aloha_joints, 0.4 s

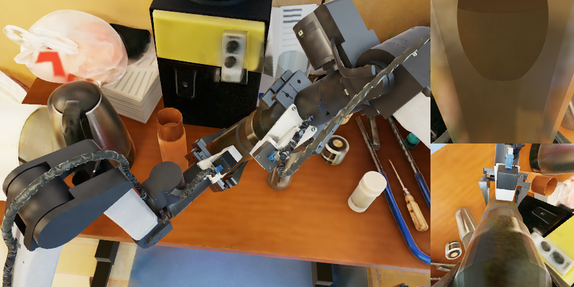R joints 33 84 97 -73 -5 -108, 277 -117 298, 38 34 -86, 51 70 51, 75. L joints -47 121 41 84 -1 31, 343 -53 137, 70 -71 7, -59 -63 -51, 77. Camera -84 -3 735, 59 -2 -81, -1 -100 1
[-0.823, 2.115, 0.718, 1.464, -0.024, 0.534, 0.83, 0.571, 1.463, 1.701, -1.278, -0.080, -1.890, 0.80]

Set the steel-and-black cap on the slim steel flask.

[-0.822, 2.116, 0.718, 1.457, -0.026, 0.537, 0.39, 0.574, 1.471, 1.701, -1.273, -0.075, -1.889, 0.36]
